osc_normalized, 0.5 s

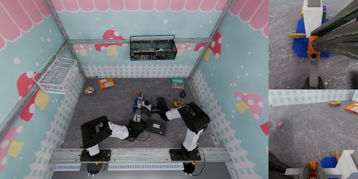R 303 -4 84, 15 95 -27, 99 -16 -1, 11. L 256 14 46, 85 -16 -50, -19 -98 0, 10. Camera -125 46 876, 63 -1 -78, -1 -100 0

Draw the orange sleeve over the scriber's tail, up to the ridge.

[0.015, -0.154, 0.041, -0.010, -0.009, -0.047, 0.49, -0.128, 0.028, 0.062, 0.008, 0.010, -0.008, 0.54]
